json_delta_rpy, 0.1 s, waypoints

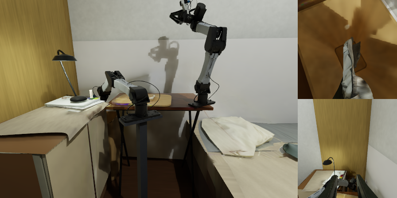R 255 -150 593, 49 86 17, 87 -49 0, 34. L 635 337 -139, 50 29 -82, 49 -87 -1, 11. Camera -584 529 262, 84 -49 -24, -51 -86 0

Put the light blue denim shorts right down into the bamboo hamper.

{"right": {"position": {"x": 0.1, "y": 0.6, "z": 1.0}, "rotation": {"roll": 0.3, "pitch": -0.1, "yaw": 0.0}, "grip": 0.38}, "left": {"position": {"x": -21.4, "y": -4.0, "z": -41.9}, "rotation": {"roll": -3.6, "pitch": 6.3, "yaw": -0.4}, "grip": 0.07}}
